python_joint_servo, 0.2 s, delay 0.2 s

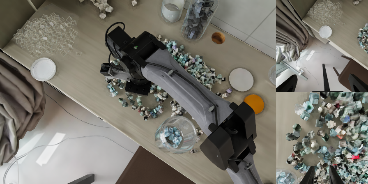R joints 41 136 127 -81 1 -34, 351 -9 71, 0 -1 -100, 96 -27 0, 27. L joints 12 77 98 -83 8 10, 280 352 295, 46 -2 -89, 0 -100 2, 92. Camera 152 3 760, 25 0 -97, -4 -100 -1
right.servo_j([0.711, 2.373, 2.217, -1.410, 0.013, -0.598])
right.gripper.move(0.027)
left.servo_j([0.215, 1.349, 1.711, -1.456, 0.131, 0.178])
left.gripper.move(0.092)

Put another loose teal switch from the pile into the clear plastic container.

right.servo_j([0.706, 2.376, 2.214, -1.405, 0.013, -0.604])
right.gripper.move(0.028)
